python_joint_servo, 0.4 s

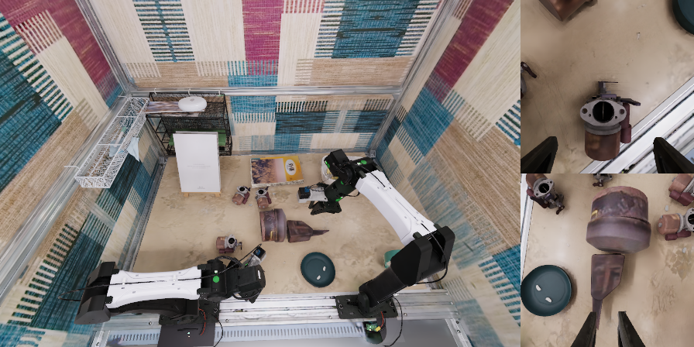R joints 19 91 91 -80 -27 -74, 270 -133 211, -3 48 -87, 100 8 1, 18. L joints -82 58 39 -49 -18 -38, 84 94 97, 34 -30 -89, -65 -76 1, 85. Camera -111 54 895, 63 -1 -78, -3 -100 -1
right.servo_j([0.328, 1.595, 1.581, -1.393, -0.474, -1.288])
right.gripper.move(0.018)
left.servo_j([-1.435, 1.012, 0.672, -0.847, -0.314, -0.668])
left.gripper.move(0.085)

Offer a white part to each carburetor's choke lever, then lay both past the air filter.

right.servo_j([0.391, 1.248, 1.027, -1.417, -0.498, -1.714])
right.gripper.move(0.017)
left.servo_j([-1.432, 1.048, 0.665, -0.858, -0.289, -0.665])
left.gripper.move(0.086)
